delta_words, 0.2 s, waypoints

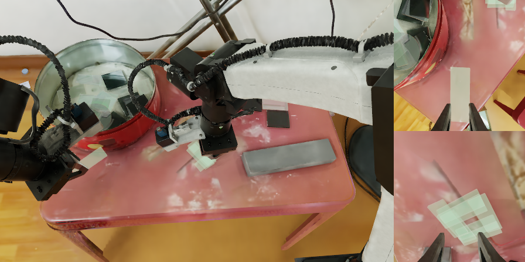R 50 543 265, 0 100 -2, -20 2 98, 42. L -198 470 187, 34 89 30, 68 -1 -74, 22. Camera 582, 3 87 49, 100 -3 0

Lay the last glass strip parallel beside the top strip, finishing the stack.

R left 3 up 13 near 11 tipaway 1 ccw 14 tipleft 1 open 1 L right 0 close 5
